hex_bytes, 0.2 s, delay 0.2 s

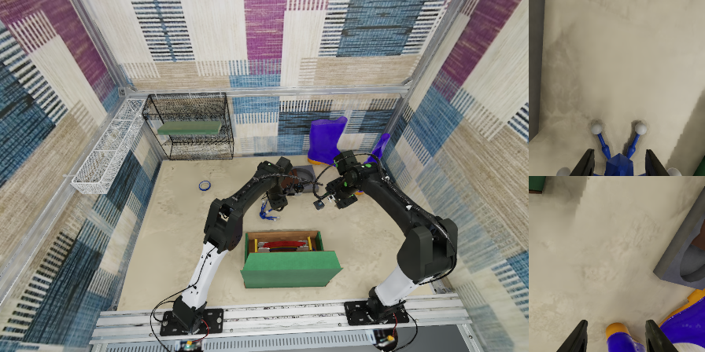R 261 727 476, -10 96 27, -47 -28 83, 46. L 54 812 504, 17 98 5, 30 0 -96, 39. Camera 878, -1 77 63, 100 1 0

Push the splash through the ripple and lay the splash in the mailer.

8008008008008008008037D47F863E7F67F67E3900
